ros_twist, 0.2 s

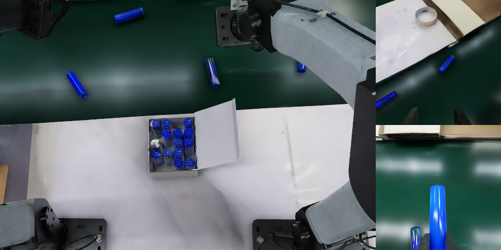R 384 -103 84, 50 12 -86, 14 -99 -6, 17. L 382 211 167, 65 -38 -66, -49 -87 2, 39. Camera -21 -26 685, 33 2 -94, 1 -100 -2

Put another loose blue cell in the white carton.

right_twist: {linear: {x: -0.186, y: 0.117, z: 0.076}, angular: {x: 0.03, y: 0.73, z: -0.33}}
right_gripper: {position: 0.003}
left_twist: {linear: {x: 0.120, y: -0.078, z: -0.148}, angular: {x: 0.01, y: 0.03, z: -0.71}}
left_gripper: {position: 0.038}
